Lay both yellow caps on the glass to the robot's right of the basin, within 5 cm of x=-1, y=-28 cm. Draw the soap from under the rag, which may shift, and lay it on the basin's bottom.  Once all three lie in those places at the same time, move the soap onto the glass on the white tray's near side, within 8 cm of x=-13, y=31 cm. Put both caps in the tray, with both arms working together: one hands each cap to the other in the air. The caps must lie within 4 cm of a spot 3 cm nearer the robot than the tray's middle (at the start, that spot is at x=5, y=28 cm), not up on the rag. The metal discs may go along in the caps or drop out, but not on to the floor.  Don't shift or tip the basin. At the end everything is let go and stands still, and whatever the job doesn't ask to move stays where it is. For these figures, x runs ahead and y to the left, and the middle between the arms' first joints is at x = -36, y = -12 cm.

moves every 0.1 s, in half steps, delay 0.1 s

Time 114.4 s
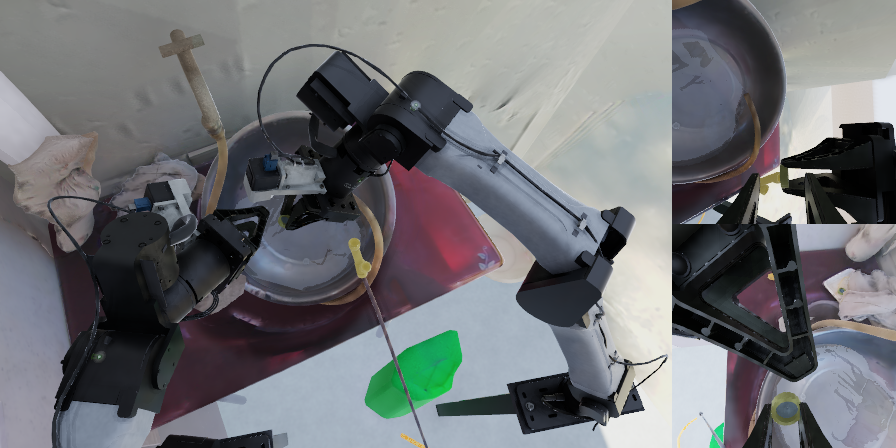C565 R480629308435572475466501594020 L470626310547543577547414519034

R502508501
R499512502
R499510502
R499510502
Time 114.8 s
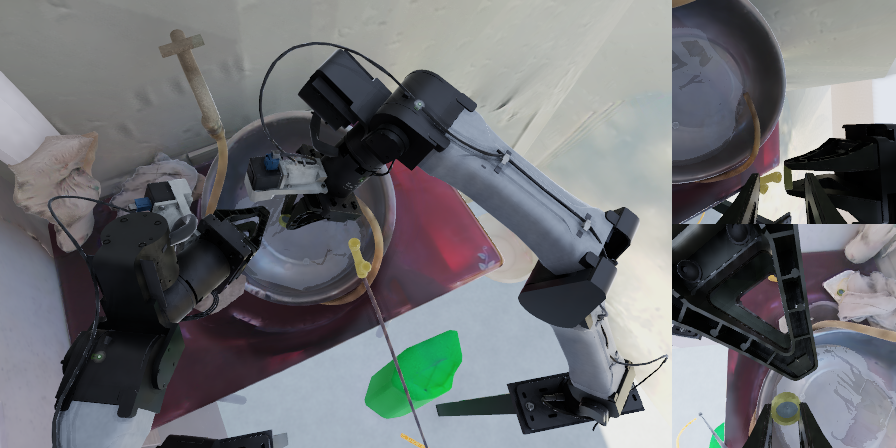C565 R480629307435572475466501594020 L470626310547543577547414519034

R499510502
R499508502
R499506502
R499506502
R499504502 L506504500
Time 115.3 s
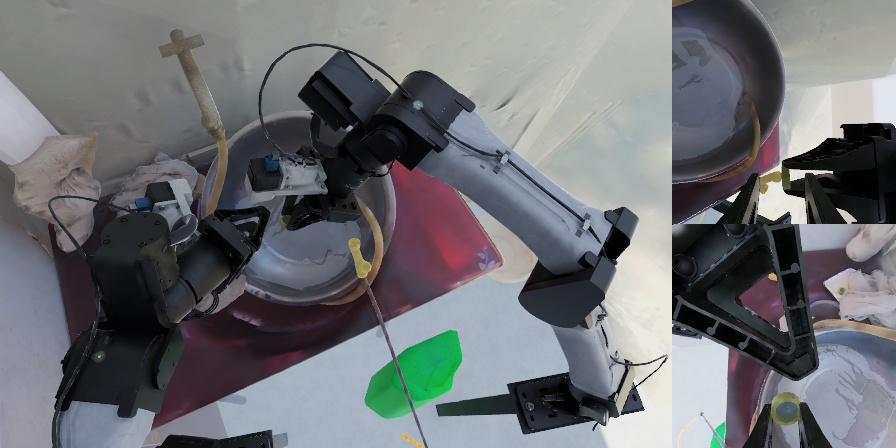C565 R480630307436572475466502594020 L470626310547543577547414519034

L510508502
L516512504
L517514505
L517514507
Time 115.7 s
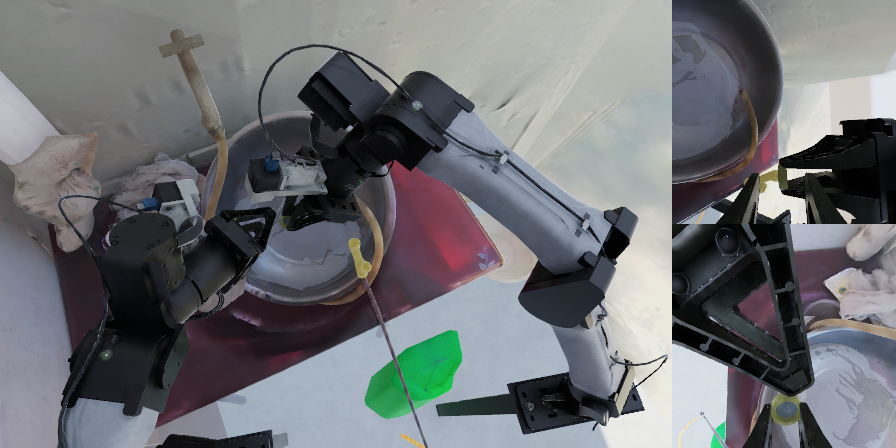C565 R480630307436572475466502594020 L473627310550542576547413517034

L513514510497494501500
L509512510499494502500
L507510509499492502500
L502506507499492502500
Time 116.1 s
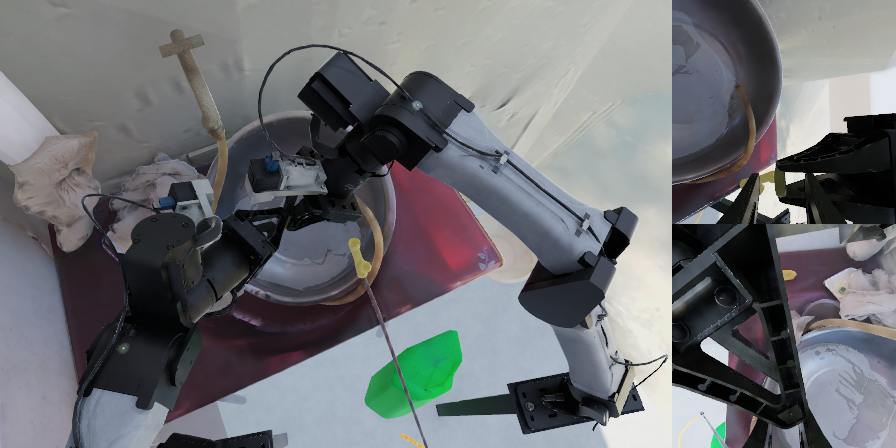C565 R480630307436572475466502594020 L477629311551542575546413517034

L496504505499494502500
L494502504499494502500
L495504502
L495504502
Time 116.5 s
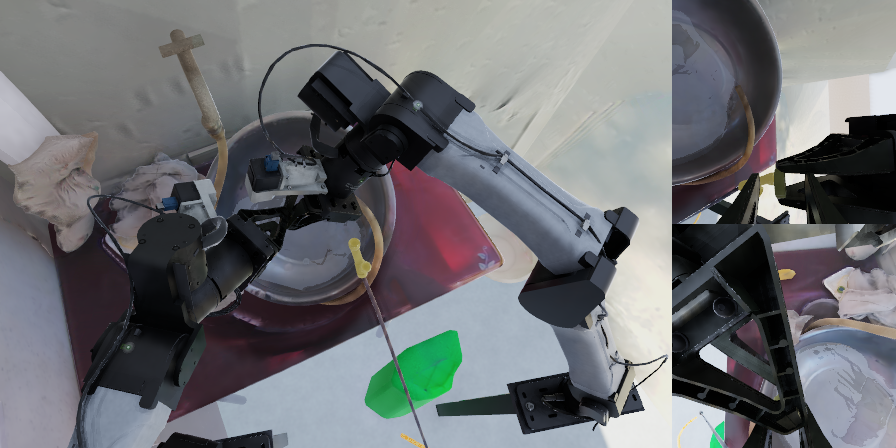C565 R480630308436573476466501594020 L477629311550542576546413518034

L495504502
L495504502
L495502502
L497502501
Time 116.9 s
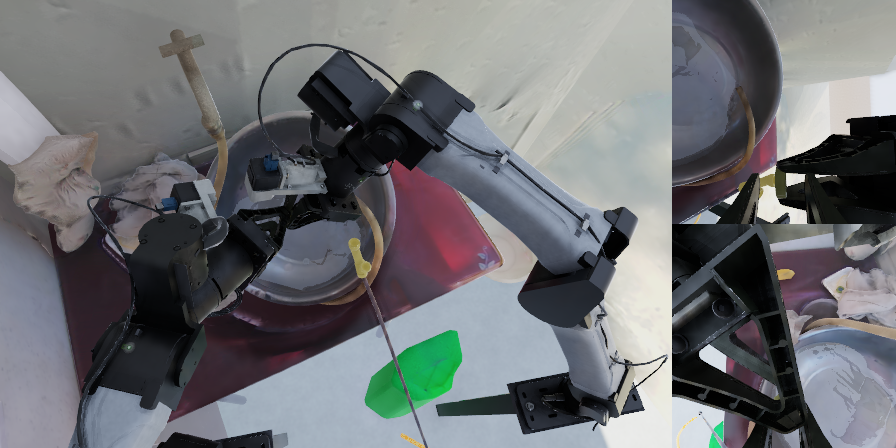C565 R480630308436573476466501594020 L476629311549542577546413518034

hold
hold
hold
hold
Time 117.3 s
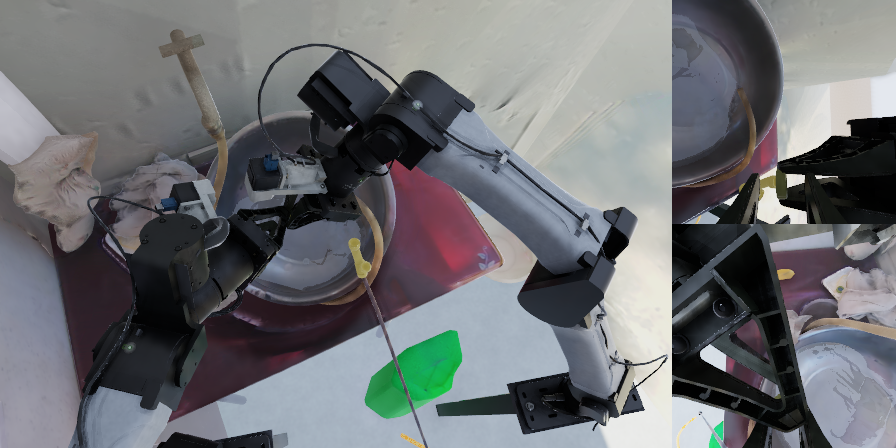C565 R480630308436573476466501594020 L476629311548542577546413519034

L500502500500500500495
L500500500500500500495
L500500500500500500494
L500500500500500500494
L500500500500502500494
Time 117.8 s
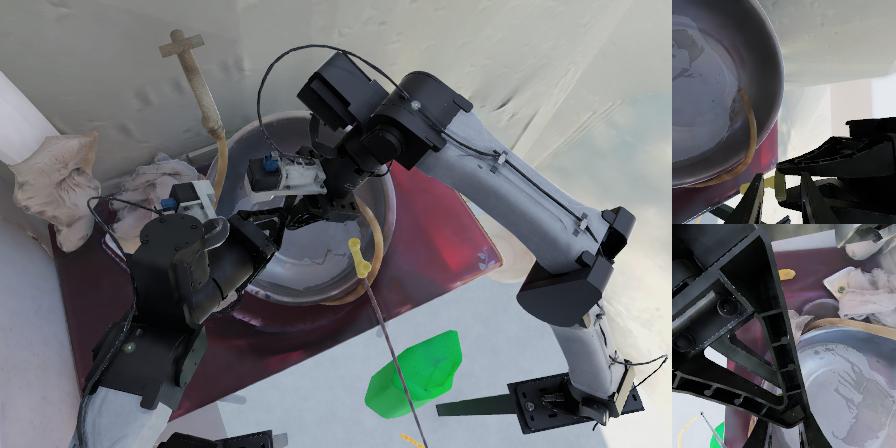C565 R480630308436572475466502594020 L476629311547542577546414519025

L500500500500502500494
L500500500500502500494
L503500499500502500494
L503500499500502500494
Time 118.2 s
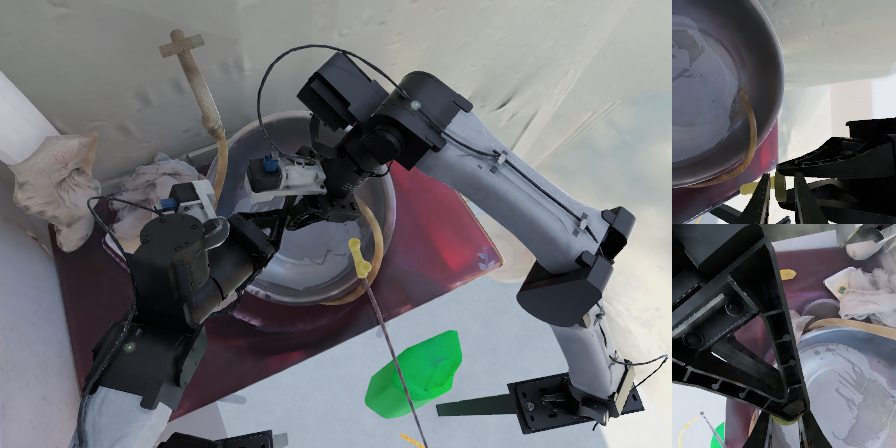C565 R480630308436572475466502594020 L476629311547543577546414519017

L503500499500502500494
L501500498500502500495
L501498498500502500495
L503496499502502501495
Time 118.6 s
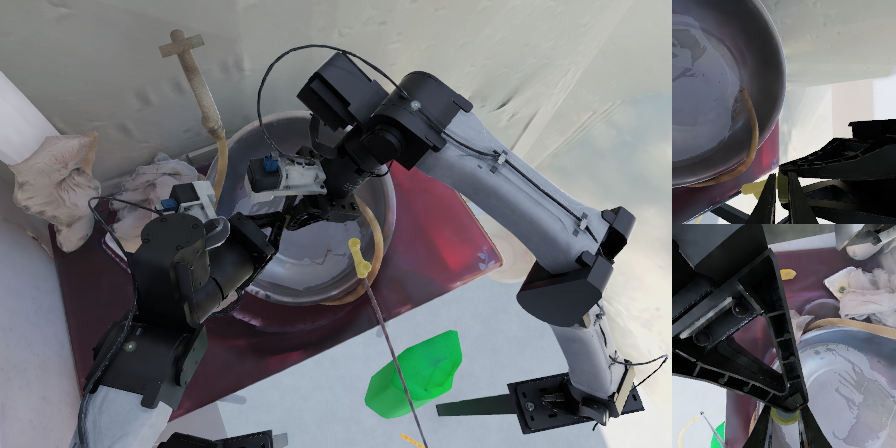C565 R480630308436572475466502594020 L476630311547544577547414520008

L503494499
L503494499
L502494501
L503494499
L503494499
L503494499
L502496501
L502494501
L503496499
L503496499
L502496501
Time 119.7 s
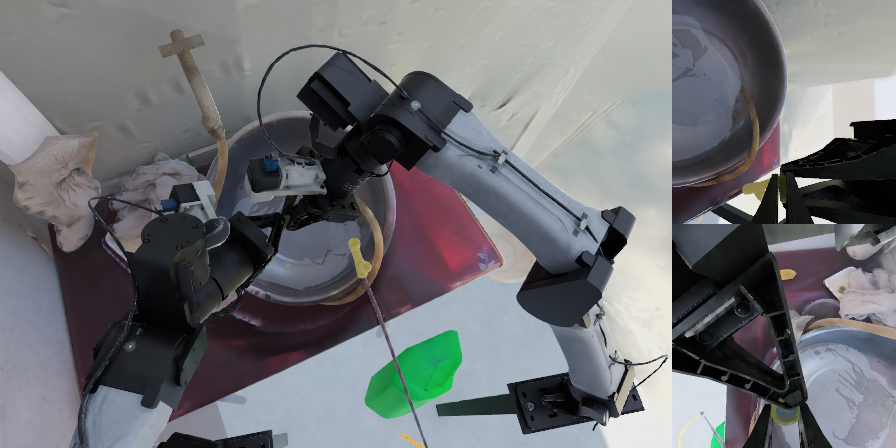C565 R480630308436572475466502594020 L476630311547544577547414520007

L502496501
L503496499
L503496499
L502496501
L502496501
L503496499
R500500500502500501514 L502496501
